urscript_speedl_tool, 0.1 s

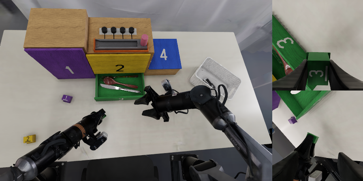R 70 536 99, -74 67 -2, 55 60 -58, 54. L -104 632 72, 36 80 47, -64 58 -50, 26. Camera 707, 8 95 30, 100 -9 0

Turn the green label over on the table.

speedl(in_tool([0.020, 0.079, -0.119, -0.41, 0.65, -1.06]), a=5) # right
rq_move(116) # right
speedl(in_tool([-0.090, 0.146, -0.005, -0.90, -0.13, -0.83]), a=5) # left
rq_move(255) # left
